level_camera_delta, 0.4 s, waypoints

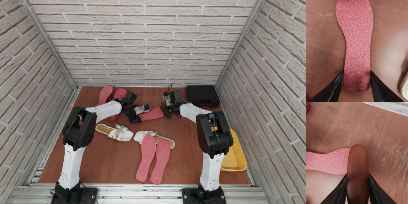R 104 743 534, -24 81 53, 92 1 40, 43. L -92 781 495, 37 90 23, 32 11 -94, 57. Camera 802, 1 78 63, 100 -1 0

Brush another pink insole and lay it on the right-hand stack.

R439490483506503501486 L506504496498502498489
